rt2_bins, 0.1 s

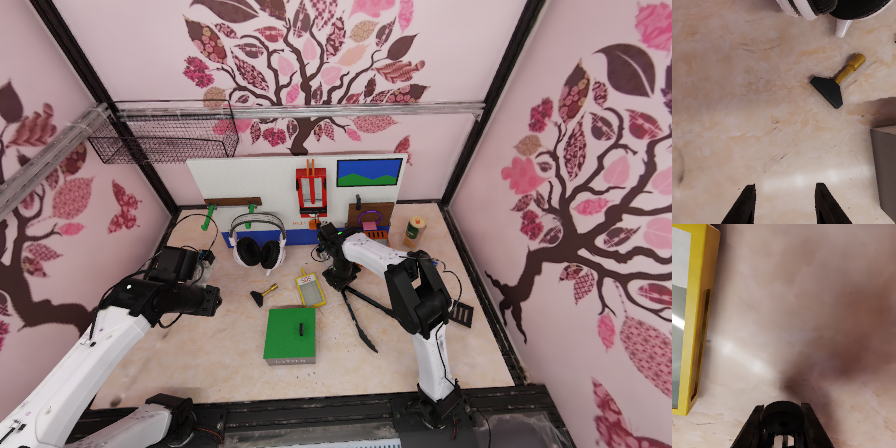R 352 -96 36, 4 4 -100, 59 -81 -1, 24. L 254 250 164, 42 -6 -91, -15 -99 -1, 38. Camera -73 -51 817, 66 -4 -75, -5 -100 1

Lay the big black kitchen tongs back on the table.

0 128 128 126 128 129 128 255 128 128 128 129 127 129 148
